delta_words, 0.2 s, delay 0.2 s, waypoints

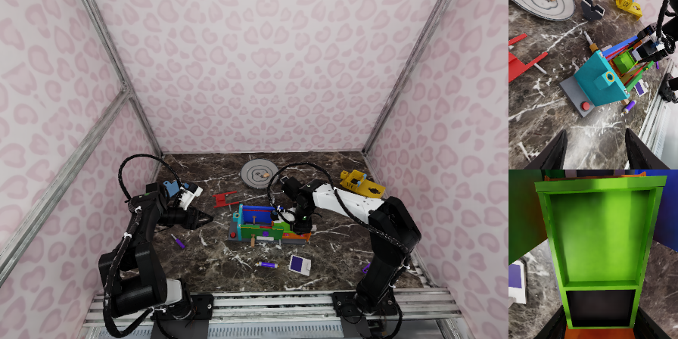R 172 807 406, -1 100 3, 6 -3 100, 56. L -176 707 390, 78 57 26, 60 -55 -57, 57. Camera 874, 0 75 66, 100 0 0

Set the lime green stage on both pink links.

R tipnear 1 close 35 L left 1 cw 1 open 1
